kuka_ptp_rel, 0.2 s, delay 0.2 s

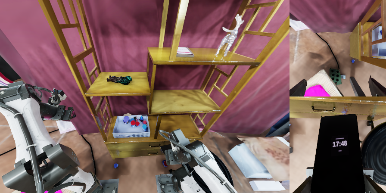R joints 19 36 42 -82 6 17, 103 -202 506, 26 -1 -97, 2 -100 2, 75. L joints 41 90 112 -89 19 37, 275 389 697, 49 1 -87, 1 -100 0, 92. Camera -83 0 1107, 78 -8 -62, -8 -100 4

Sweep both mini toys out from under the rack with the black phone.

R: PTP_REL {A1 -1.16, A2 3.55, A3 -8.56, A4 20.15, A5 -1.81, A6 -0.26}
R: GRIP(34.1)
